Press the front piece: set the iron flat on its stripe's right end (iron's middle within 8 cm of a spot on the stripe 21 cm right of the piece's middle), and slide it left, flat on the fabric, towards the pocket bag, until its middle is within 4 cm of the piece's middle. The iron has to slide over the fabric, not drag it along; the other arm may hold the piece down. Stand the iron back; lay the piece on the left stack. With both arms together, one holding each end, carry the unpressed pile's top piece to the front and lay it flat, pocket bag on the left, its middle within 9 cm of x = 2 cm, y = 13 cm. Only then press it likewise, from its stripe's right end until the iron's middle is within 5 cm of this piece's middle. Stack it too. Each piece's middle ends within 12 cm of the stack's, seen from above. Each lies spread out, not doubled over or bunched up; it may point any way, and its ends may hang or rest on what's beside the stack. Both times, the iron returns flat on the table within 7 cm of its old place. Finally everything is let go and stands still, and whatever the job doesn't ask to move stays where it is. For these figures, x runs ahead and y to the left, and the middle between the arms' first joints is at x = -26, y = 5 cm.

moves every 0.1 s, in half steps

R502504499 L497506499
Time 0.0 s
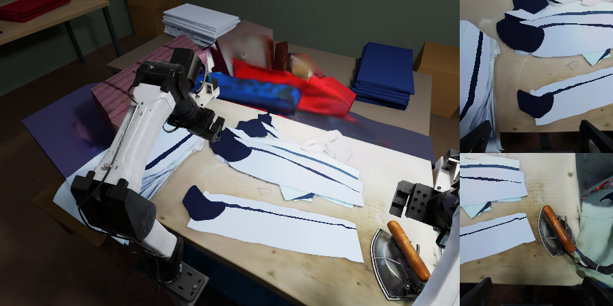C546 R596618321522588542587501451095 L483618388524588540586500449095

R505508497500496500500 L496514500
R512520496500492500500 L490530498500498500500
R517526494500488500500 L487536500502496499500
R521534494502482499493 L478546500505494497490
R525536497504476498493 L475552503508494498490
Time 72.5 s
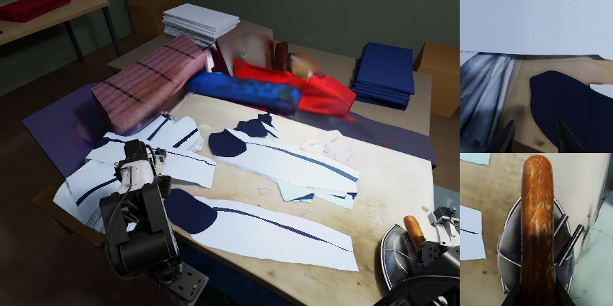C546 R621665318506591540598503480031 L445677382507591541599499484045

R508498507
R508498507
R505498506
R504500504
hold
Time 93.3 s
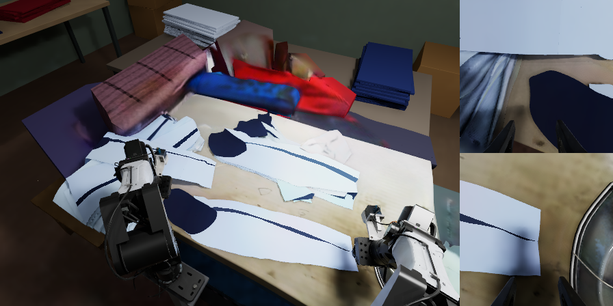C546 R591679328502593536599503489045 L445677381507591541599499484045

R499492530510504493500
R498494528511504495500
R500492527511504495500
R504490522511504495500
R506486521511504495500
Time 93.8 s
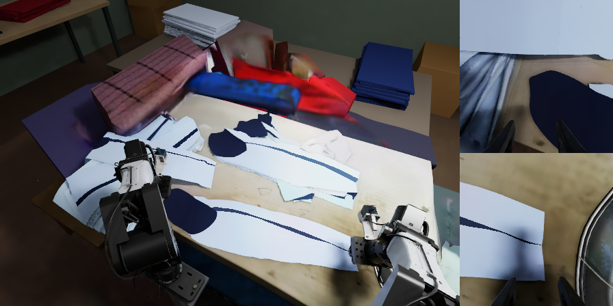C546 R589680329502593536599502488045 L445677381507591541599499484045

R506486521511502495500
R505486520509502496500
R505486520509502496500
R504486518509500496500
R504488513507500496500
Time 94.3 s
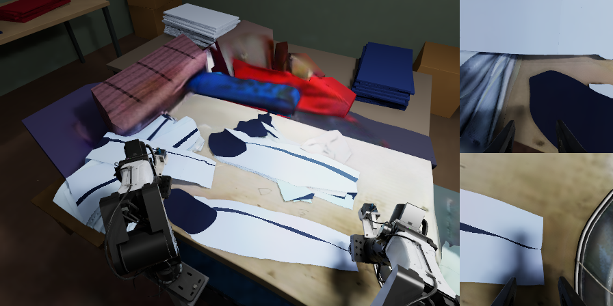C546 R590680331504592538599501487045 L445677381507591541599499484045

R504490509
R502494504
R501496502
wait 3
R499508503 L499510503
R497518504 L498522505
R498536505 L497542508
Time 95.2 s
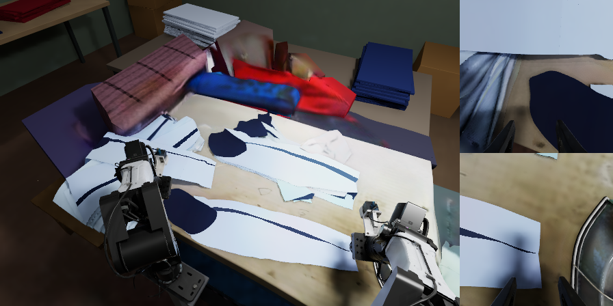C546 R591679332506591541599500487045 L445679382507591541599499484045

R495552503 L497552508
R494556501496502502500 L495548512
R496542502 L495528516
R500534504 L494520519506502504500
R504532503 L495518516506502504500
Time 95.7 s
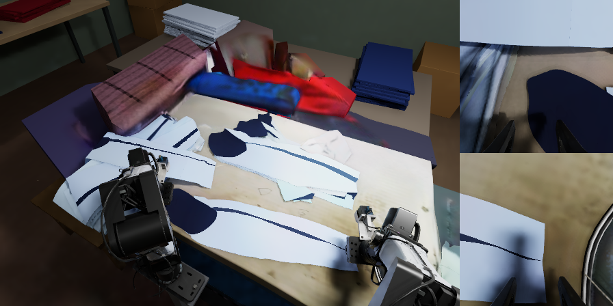C546 R590686333505591541599500487045 L445687382508592539599498484045

R501536497 L495522509
R500536496 L496522506
R500534496 L496520506
R500534496 L497518508
R499534494 L498520505
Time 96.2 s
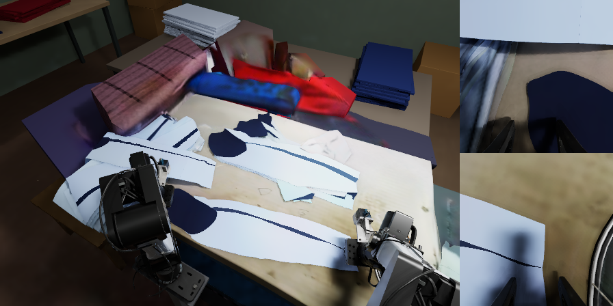C546 R590690333505591542599500487045 L445691383508591540599499484045

R499530494 L498516505
R499524494 L497510504
R499518494 L498508501
R498516492496502500460 L498508496498502501460
R497518490495502503460 L500508496498502501460
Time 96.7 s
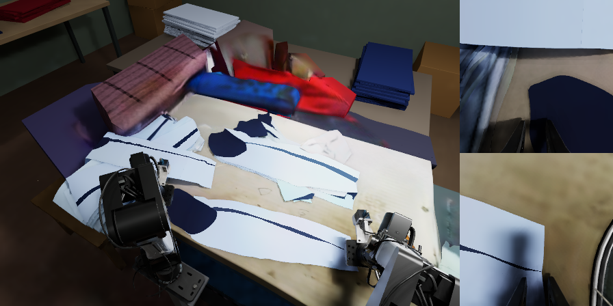C546 R590691333507591542599499486016 L444692384507591542599500484016

R496516491495500503476 L500510496498500501477
R492512493496500504492 L504510494496500497493
R492508493497500504492 L503508492496500497493
R492506493497500504492 L503508492496500497493
R492506493 L505506493
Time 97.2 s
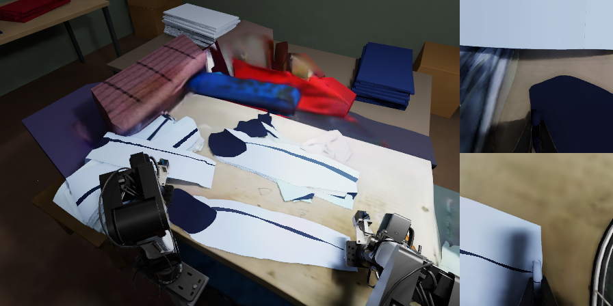C546 R591692333507591541599499486009 L444692384507590542599500483009

R492506493 L505506493
R492506493 L505506493
R492506493 L505506493
R492506493 L505506493
R493504495 L505506493
R496502496 L505506493
R496502496 L505506493
R496502496 L505506493
R496502496 L505506493
R496502496 L505506491
R496502497 L505506491
R496502497 L505506491
R496502497 L505506493
R496502497 L505506493
R496502497 L505506493
R496502497 L505506491
R496494497 L504500494
R496488497 L504492494
R497470499 L503474496
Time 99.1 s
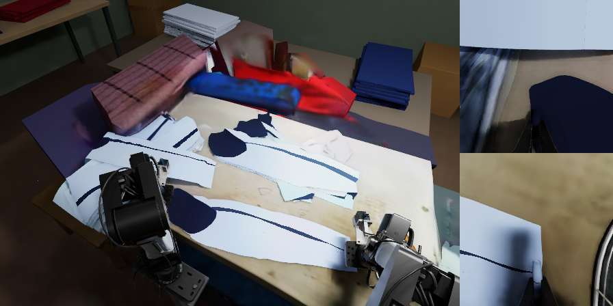C546 R590692333507591540599499485009 L444692384507590542599501483009

R498454501 L502456499
R498432505 L499430503
R502414517507496496492 L498412505
R504400527510494493492 L493402508
R504396531511494490492 L486396512
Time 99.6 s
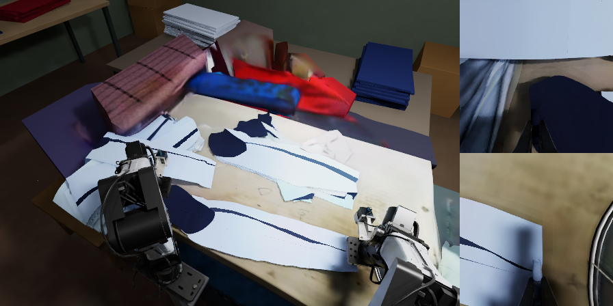C546 R587683330502593535599505484009 L444681384509592538598499482009

R502400535510494488492 L477396516504496500493
R499404538510494488492 L469396522506496504493
R491410545512496488492 L460400531510496506493
R486414549511498486492 L450406538511496508493
R479418557513498485492 L440416545512496510493
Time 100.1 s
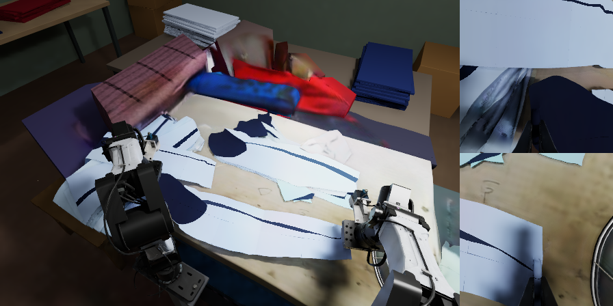C546 R580671336498594535599508487009 L438667387508593537598499483009

R479418562514500484492 L432422552512498512493
R476422565514500484492 L427422556513498513493
R475426566514502484492 L424422558514498515493
R474434569513502487492 L422424559515498517493
R470442571513502489492 L422428559516496519493
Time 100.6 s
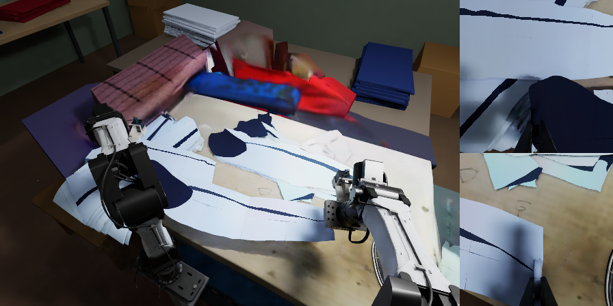C546 R568662345496593536599508489009 L426658395504593538598503483009

R469448573513502491492 L417438559515496522493
R465450578516502492492 L416444560516496523493
R461454579518502496492 L409448560517496525493
R458456583521502497492 L408448563518496527493
R457456584521502498492 L406448567519494529493
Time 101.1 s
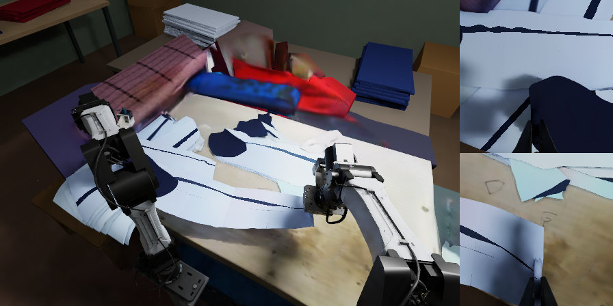C546 R556660354492594534599512489009 L414655403498592538598510483009

R455454589521502498492 L403446570521494530493
R452452593524502499492 L401444571521494530493
R450452594525502501492 L397442571522494531493
R450452592525502501492 L397440571522496531493
R449450596526502503492 L399440570522496531493
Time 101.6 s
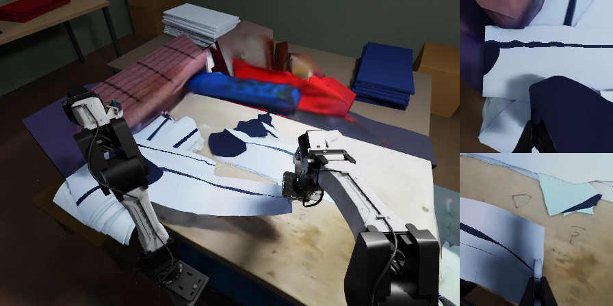C546 R542659364487593534598518489009 L401653413489591541597519484009

R446452598527502505492 L399442570520494532493
R445454596527502505492 L400442568520494530493
R442460595526502507492 L401446567520494530493
R439460597527502509492 L402448564520494530493
R437464598529502508492 L403452561520494530493
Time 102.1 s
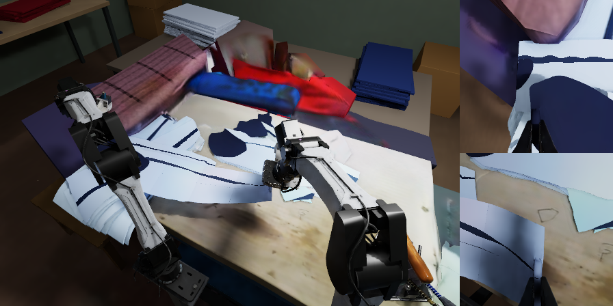C546 R529660374482592534597523489009 L388652423480588543594529484009

R436468601529500510492 L403452561520494530493
R434468602529500510492 L401452562520494530493
R435468603530500512492 L401450562520492530493
R433468604530502512492 L403450561520492530493
R431466603530502512492 L405450560520492530493
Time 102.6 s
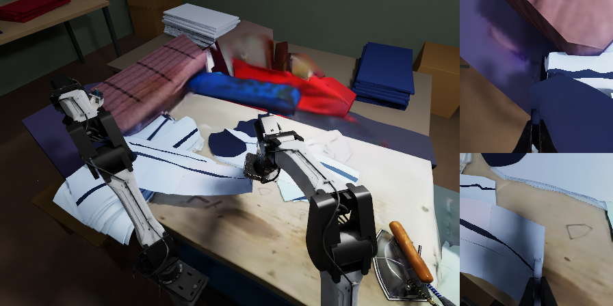C546 R516663385476591535595529489009 L375653432471585545591539485009

R431468603530502512492 L404452559520494530493
R431470603530500512492 L403452557520494530493
R435478599530500512492 L408458552517492530493
R437484598529500510492 L413464550516492528493
R441494592529502508492 L422472545517492525493
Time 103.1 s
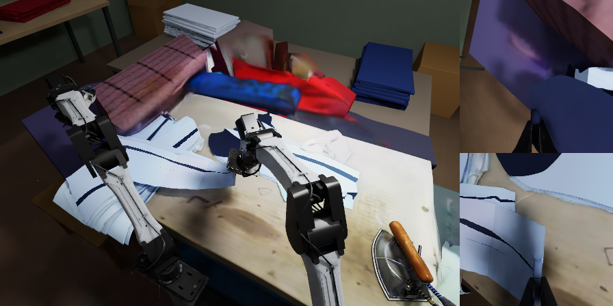C546 R503669395472589536594534490009 L362655441463580548587548487009

R442502591530502507492 L428480540515494522493
R448510584529500505492 L434486533514494520493
R454510583531500505492 L439486530514494520493
R467490577531502505492 L451478522515492517493
R472484574534502506492 L459474520514494515493
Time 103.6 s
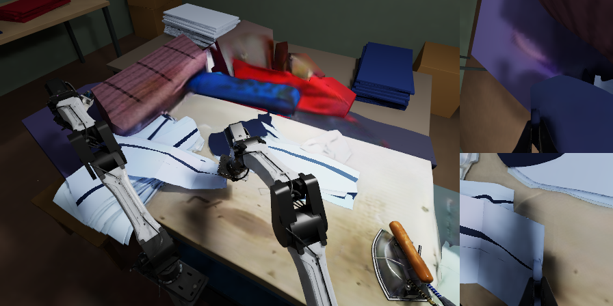C546 R496681399471590534593534489009 L356662445460578548585551488009

R471476572534502506492 L465474520514494515493
R471478572536500505492 L465476520513494513493
R476478568533500504492 L468478516513494513493
R481478565533502504492 L473484513512494512493
R484474562531502505492 L474484511512494510493
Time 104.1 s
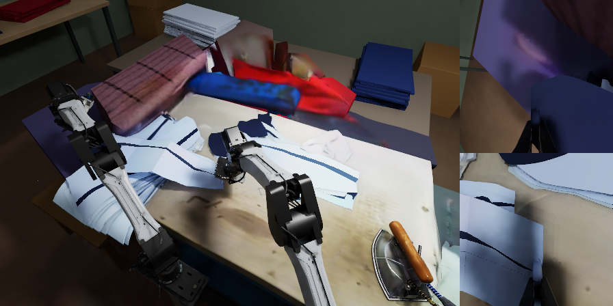C546 R494685401470589535593535490009 L354664446459577549584553488009

R485474561530502503492 L476478510512494510493
R485482556528502502492 L477470512512494512493
R489484555528502502492 L478472511512494512493
R489482555528502502492 L479474508512494510493
R489480555530502501492 L479466508512494512493
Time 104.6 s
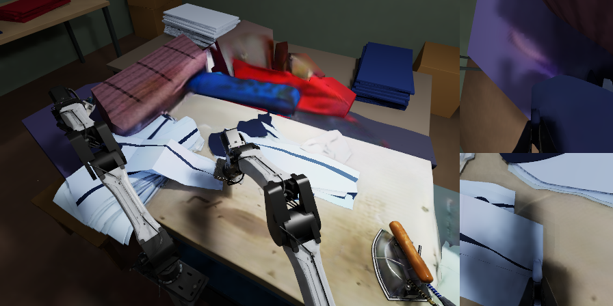C546 R493687402470588536593536491009 L354668446459577548584553488009

R489476555528502502492 L480456510514494511493
R491476554528502502492 L480452510512494512493
R493474553528502502492 L480442510514494511493
R494470555528502502492 L480442510515494513493
R494468555528502502492 L480442510515494513493
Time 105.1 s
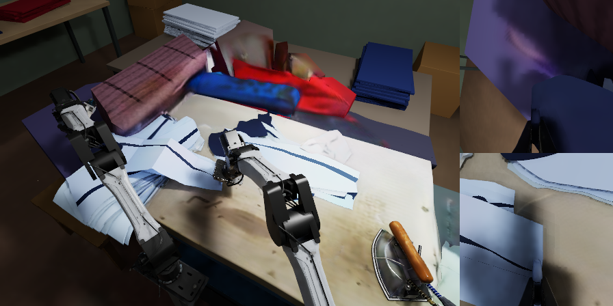C546 R492689402469588536593536491009 L354670446458577548584552488009

R494468555528502502492 L480442510514494511493
R494468550526502503492 L482438509514496511493
R493468544523502502492 L486442507512496510493
R494470537521502503492 L487448506511498508493
R495474529516500501492 L491458504508498507493
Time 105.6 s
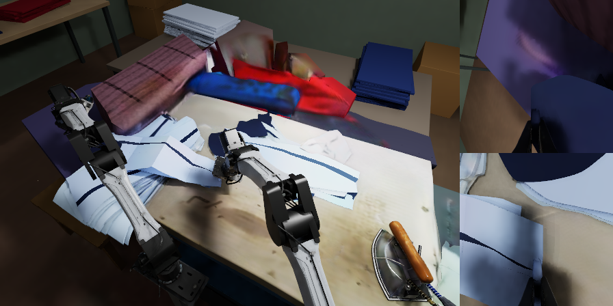C546 R492687407469585544593537493009 L352665448455573551582556493009

R496480520510500502492 L495478503
R498486510
R500494504 L500512496
L501516497
L501514497
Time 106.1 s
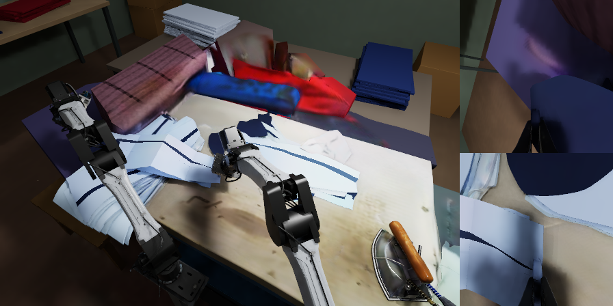C546 R491684409469583547592538495009 L351661448453571552581558495009

L503514496
L503514496
R504504498 L503514496
R503504496 L503514496
R503504496 L503514496
R503504496 L503514496
R503504496 L504514498
R503504496 L504514498
R501504497 L501510497
R501504497 L502510499
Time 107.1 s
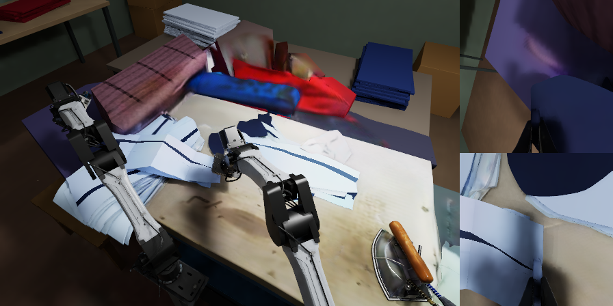C546 R491684409469583547592538495009 L351662448453571552581558494009

R501504497 L502508499
L502508499
L502508499
L502508499
L500508500
L500508500
L500506500
L500506500
L500506500
L500506500
L500506500
R502502499500500500525 L500506500499500498526
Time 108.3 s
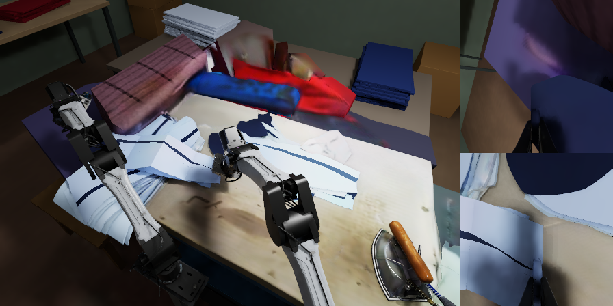C546 R491684409469583546593538495011 L352662448453572552581558494012

R500500500500500500525 L500506500499500498526
R500500500500500500519 L500504500499500498519
hold
L497494504
L497488504
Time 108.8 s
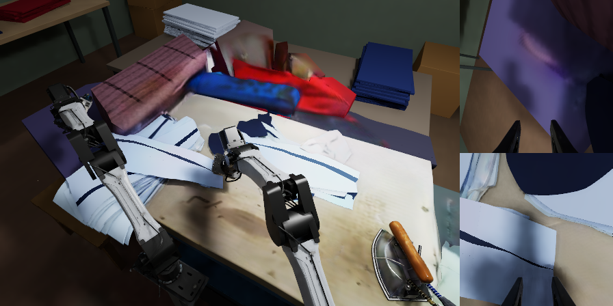C546 R491684409469583546592538495032 L352664447454573550582556493033

R503496496 L499482503
R504490494 L504478498
R508476489 L511470490
R513458485 L517458485
R518434478 L525438474
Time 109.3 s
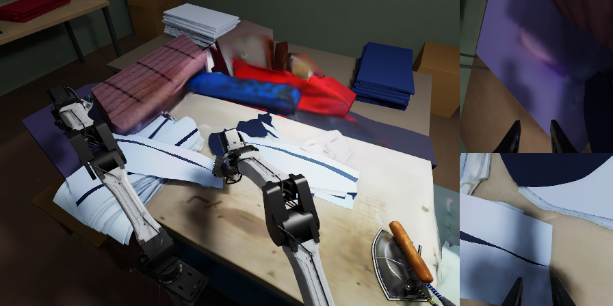C546 R492687406470585544593536494032 L353666446455575549583555492033

R522406473505500502500 L531406469506500504500
R525382470509500505500 L537378466510500506500
R530372470511500504500 L539370465511500508500
R535382467508500503500 L540382464508500507500
R537398466 L544400463506500504500
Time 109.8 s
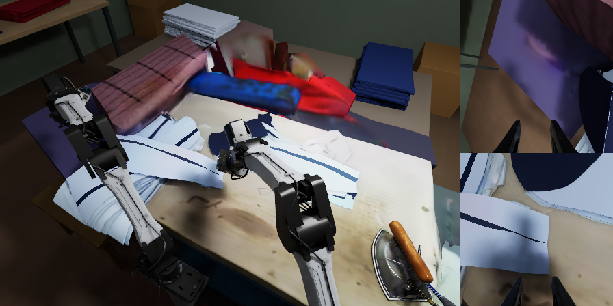C546 R496671401470583546592537493032 L358651440454573551582557493033

R532418466 L542420464
R528430466 L539432467
R522440471 L532442475
R517446476 L529450481
R511454481503494501500 L522460487
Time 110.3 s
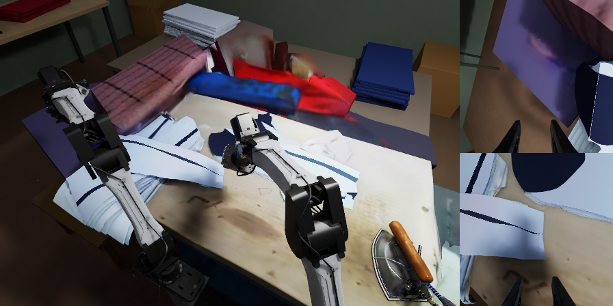C546 R500664398470584546593537492032 L361644436454573551582557493033

R507460488504494500500 L519466488
R506464490505496502500 L517466489
R505462491505496502500 L516464492
R505462493505496502500 L516462492
R504460494507496501500 L514462493
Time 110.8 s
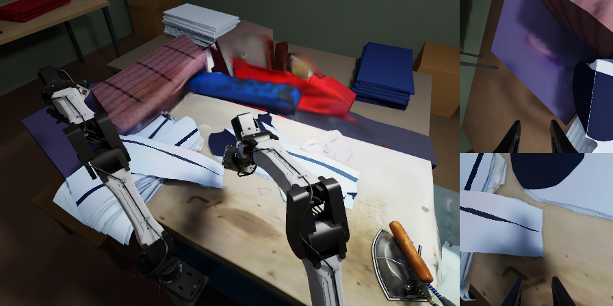C546 R501664396470584545593537493032 L362643435454574550582556493033

R504462496507498501500 L511464495
R501474497 L508476498
R501492497 L504494500
R502508499 L504508503
R502512499 L501510502
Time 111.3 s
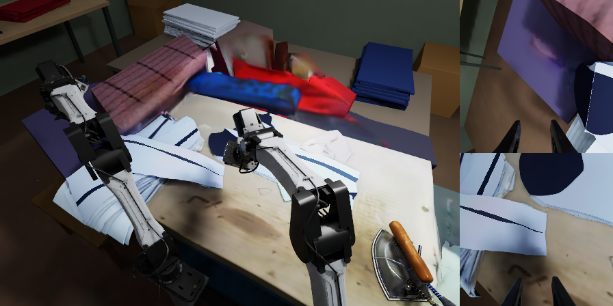C546 R501658396469582548593538495032 L363638434453572552582557495033

R500512500 L499508503
R500510500 L499508503
R500510500 L498508501
R498510501 L499506503
R498508501 L499506503
R498508501 L497504504
R499508503 L497502504
R499506503 L496504502
R498506501 L496502502
R499506503 L496502502
R499506503 L496502502
R501504502 L497502504
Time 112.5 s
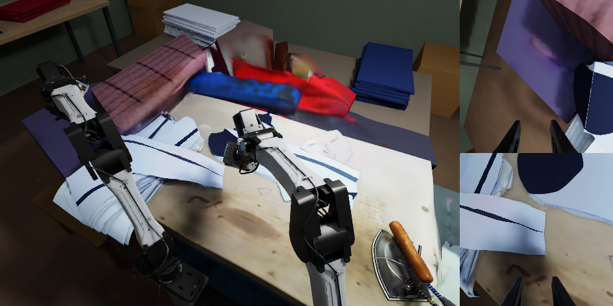C546 R501660396469583547593537495032 L364639434453572551582557494033

L499502503
R500496500
R498496501
R498496501
R501496502
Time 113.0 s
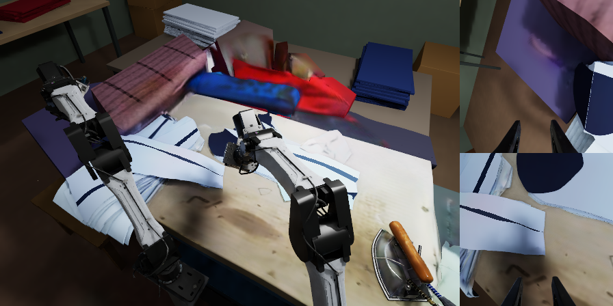C546 R501660396470583546593537495032 L364639434453572551582557494033

R501496502
R501496502
R498496501
R498496501
R500496500
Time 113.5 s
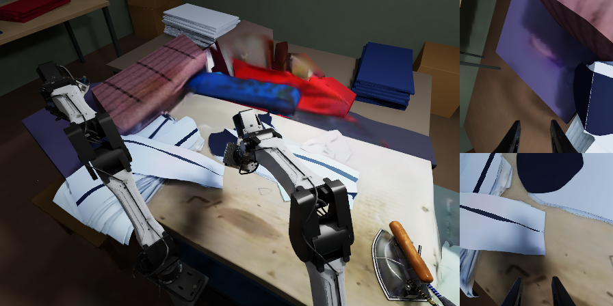C546 R501660396470583546593537495032 L364639434453572551582557494033

R501496502
hold
R500496500
R498496501
R498496501
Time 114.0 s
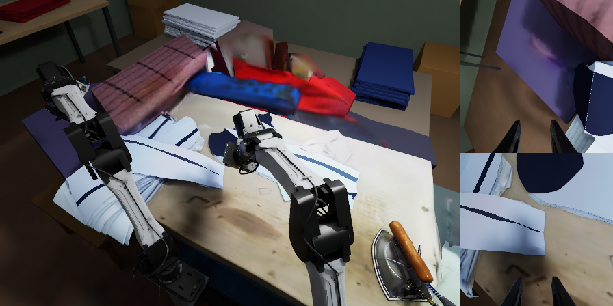C546 R501660396470583546593537495032 L364639434453572551582557494033

R500496500
done
